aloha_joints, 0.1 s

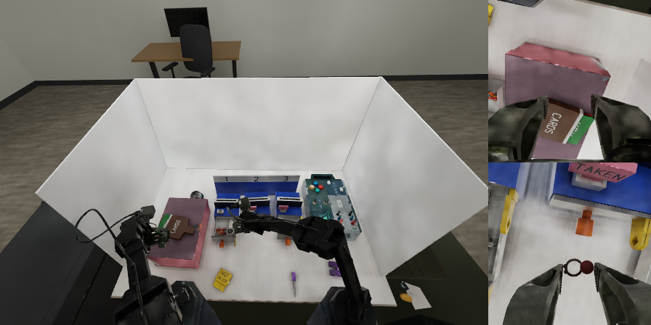R joints 52 30 6 -27 52 54, 335 33 93, 32 -14 -94, 23 -95 22, 30. L joints 36 -27 47 -4 65 26, 180 406 227, 9 1 -100, -18 98 -1, 50. Camera -123 36 1010, 69 4 -72, 3 -100 -3
[0.627, -0.467, 0.828, -0.073, 1.141, 0.457, 0.75, 0.904, 0.525, 0.103, -0.466, 0.910, 0.935, 0.45]

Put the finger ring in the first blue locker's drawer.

[0.627, -0.467, 0.828, -0.073, 1.141, 0.457, 0.75, 0.955, 0.611, -0.043, -0.443, 0.961, 0.917, 0.29]
